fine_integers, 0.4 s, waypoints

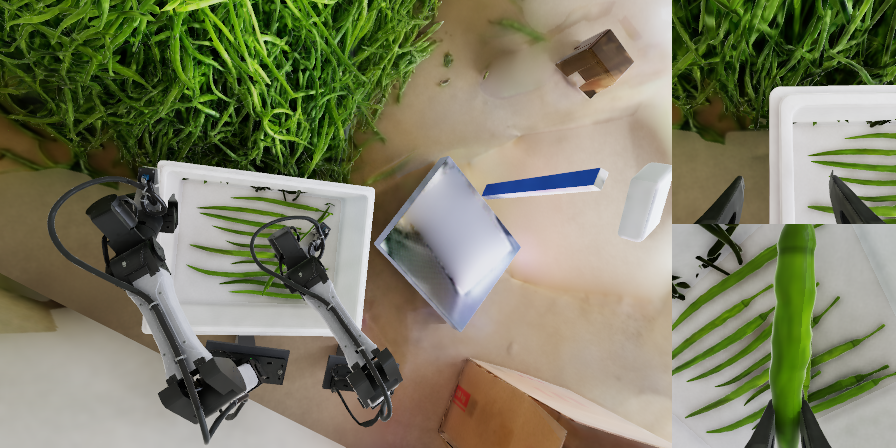R 329 112 192, 14 -7 -99, -47 -88 -1, 15. L 396 462 284, 56 5 -83, 11 -99 1, 58. Camera 406 290 1189, 2 -27 -96, 21 -94 27
32903,11171,19246,30107,-7550,2439,1522,39628,46196,28445,-29771,-1685,-9169,5848

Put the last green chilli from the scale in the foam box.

32304,11548,11746,29835,-7469,2302,1436,39590,46139,28405,-29755,-1708,-9081,5798
